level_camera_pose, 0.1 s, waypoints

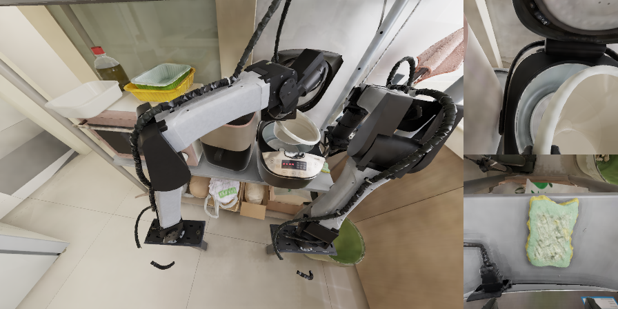R 421 439 393, 3 100 0, -16 1 -99, 61. L 150 265 415, 20 64 74, 98 -14 -15, 14. Camera 557, -2 76 65, 100 3 0
R605610348503600500484501401061 L538566354520564574598486485014

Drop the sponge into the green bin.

R607617347503600498478499402065 L539565355521563575598487484000
